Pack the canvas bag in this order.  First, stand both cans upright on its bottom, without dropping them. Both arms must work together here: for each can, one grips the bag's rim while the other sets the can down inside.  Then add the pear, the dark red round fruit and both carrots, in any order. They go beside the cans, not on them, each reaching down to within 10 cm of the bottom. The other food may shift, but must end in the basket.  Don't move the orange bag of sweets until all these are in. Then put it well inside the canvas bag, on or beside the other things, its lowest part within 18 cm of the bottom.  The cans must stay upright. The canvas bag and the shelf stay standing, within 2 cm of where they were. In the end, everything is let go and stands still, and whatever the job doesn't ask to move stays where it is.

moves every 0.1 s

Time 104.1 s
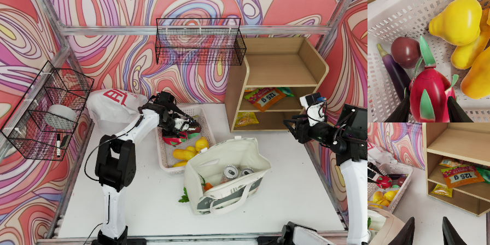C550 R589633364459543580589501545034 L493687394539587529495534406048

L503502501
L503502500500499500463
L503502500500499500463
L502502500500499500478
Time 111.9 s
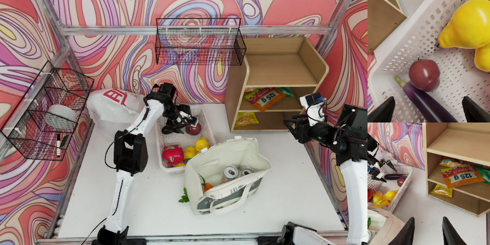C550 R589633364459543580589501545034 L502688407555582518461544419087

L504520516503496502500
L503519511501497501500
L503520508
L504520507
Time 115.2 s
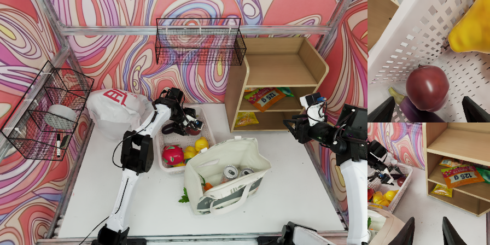C550 R589633364459543580589501545034 L508698411553582520460545420087

L508522509
L509521509
L510521509
L510522507
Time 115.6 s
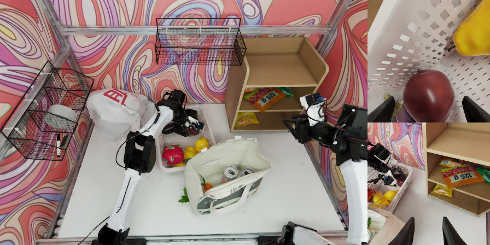C550 R589633364459543580589501545034 L510702412553582520459546421087

L509522507
L506518506
L504514506
L501511504
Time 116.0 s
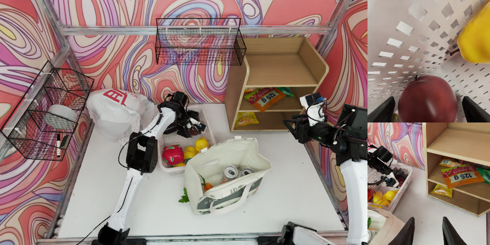C550 R589633364459543580589501545034 L512704413553582520458546421087

L501509504
L501509504501498500460
L501510503500498500460
L501510502500499500476
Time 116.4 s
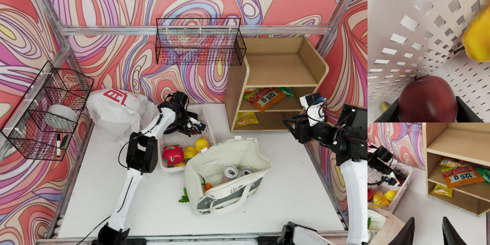C550 R589633364459543580589501545034 L512704414553582522460547422064

L500509500499499501484
L500509499499500501484
L500508498499500501484
L499507498
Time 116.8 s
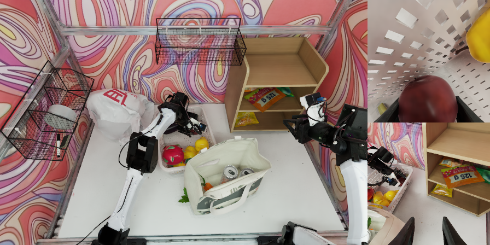C550 R589633364459543580589501545034 L512706415553582522460547421064

L499505498
L499504498
L499504498
L499504498
L499504498
L499504498
L499504498
L499495494498497499490
L499487489496493498490
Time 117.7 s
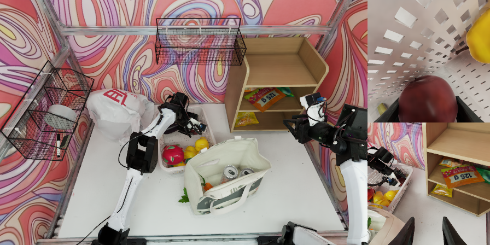C550 R589633364459543580589501545034 L512706415553581523461548421064

L499480485495490497490
L499472482494488497490
L499462479493488496490
L498453479494488496490
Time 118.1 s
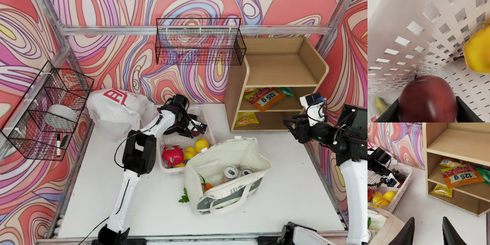C550 R589633364459543580589501545034 L512705410552582524470544415064

L496438478495487494490
L492424479497486494490
L491403476498483491490
L491391472498480490490
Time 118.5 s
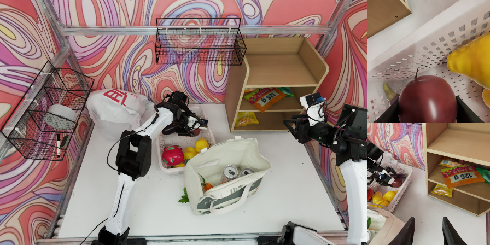C550 R589633364459543580589501545034 L510691403551582525484537409064

L492390461496477489490
L493396454493475488490
L493406445490473488490
L492413442488471488490
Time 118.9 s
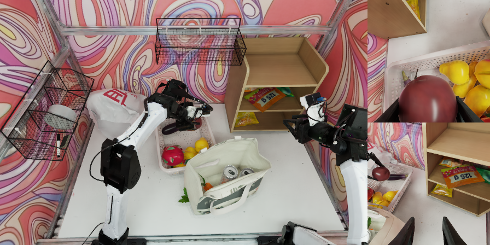C550 R589633364459543580589501545034 L510664390553579531508532406064

L491419438487470489490
L491422435487470489490
L493428430486472491490
L494430427487474492490
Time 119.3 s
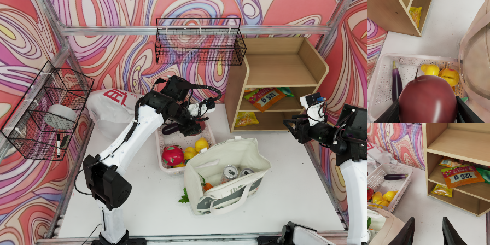C550 R589633364459543580589501545034 L511647371550580533534517407064

L497437423488478495490
L498444419489481497490
L500463417489486500490
L502479418489490502490
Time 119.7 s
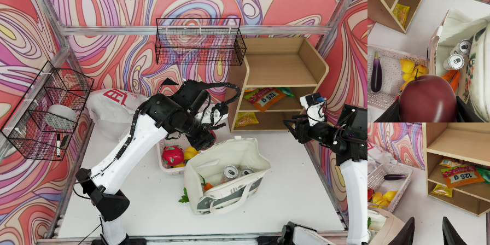C550 R589633364459543580589501545034 L518636346547584528544505410064

L500493433490493503490
L498499448493494503490
L492496473496494501490
L489489489500494499490
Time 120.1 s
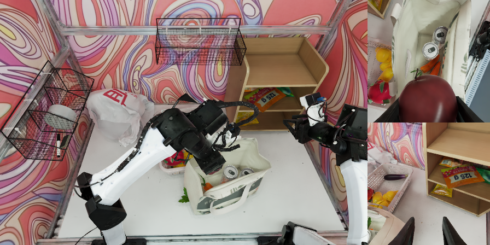C550 R589633364459543580589501545034 L521640330541589519545498411064

L488482498502495497490
L489481499503497496490
L489481498503498496490
L490480498504498496490
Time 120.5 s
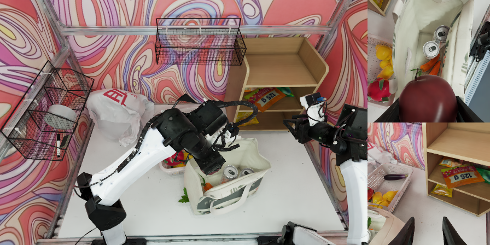C550 R589633364459543580589501545034 L520640329540589520547498412064

L491481499504499496490
L493485499503499496490
L497490500502500497490
L500496501
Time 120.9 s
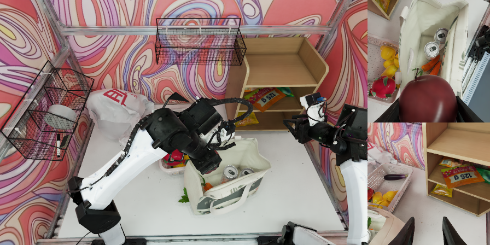C550 R589633364459543580589501545034 L518635328543587523548499412064

L502500502
L502501502
L502501501
L502502501
L502502501
L502502501
L502502502
L502502502
L502502502
L502502502
L502502502
L502502501
L501501501
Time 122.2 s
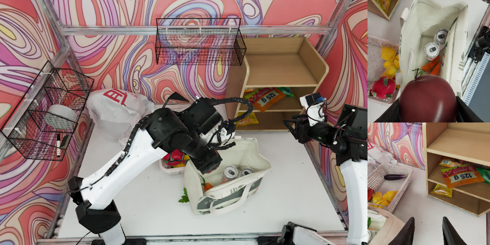C550 R589633364459543580589501545034 L518635328543587523548499412064

hold
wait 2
L509513500500502505490
L517525500500504509490
L524540498500506514490
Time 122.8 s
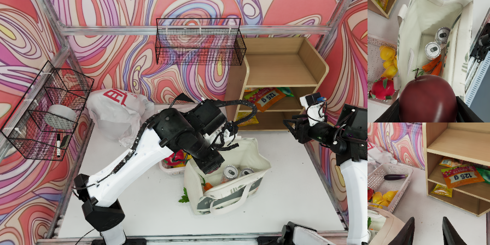C550 R589633364459543580589501545034 L521640330539590522547501412064

L526547495501507516490
L519551494502508517490
L511556495502507518490
L502551499502506516490
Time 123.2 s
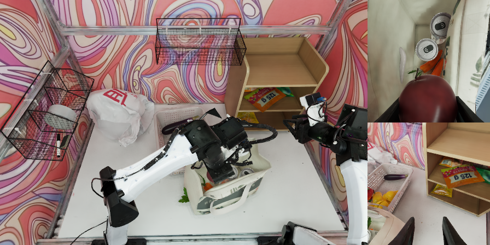C550 R589633364459543580589501545034 L528656329525595519539508408064

L498543501502505513490
L496532501503504508490
L496526501503503506490
L496524500502503505490
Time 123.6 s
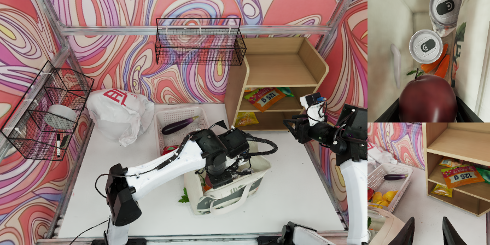C550 R589633364459543580589501545034 L528668330517597519535512407064

L496520500502503503490
L495520500502503503490
L494521500502502503490
L494519500503501502490
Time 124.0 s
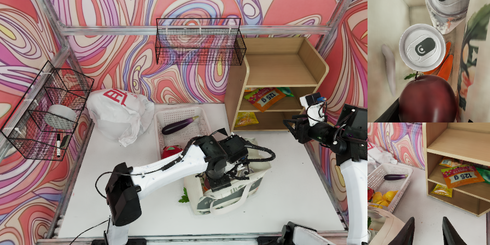C550 R589633364459543580589501545034 L528676331514597519532514406064

L495518500503501501490
L495517500503501501490
L496514501503501500490
L497514501504501500490
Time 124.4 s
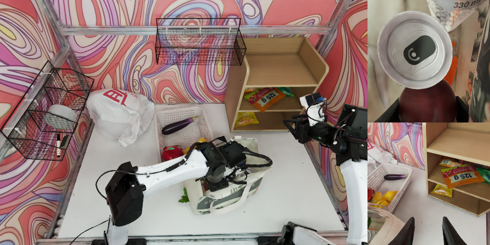C550 R589633364459543580589501545034 L527684331513597521531516406064

L498515501504501500490
L497515500504501501490
L498515500503500501490
L497510499
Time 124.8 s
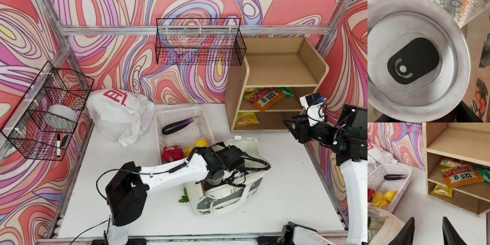C550 R589633364459543580589501545034 L528689333514596523531518407063

L497505498
L495503496
L494503495
L493504495500500503490
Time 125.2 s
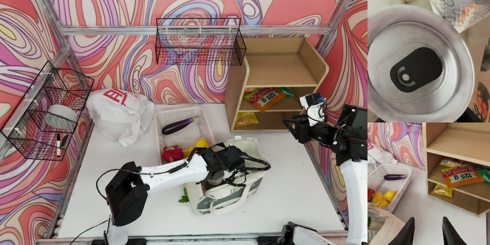C550 R589633364459543580589501545034 L529689333515596525531519407063

L493504495500500503490
L493503495
L496500495
L498498496
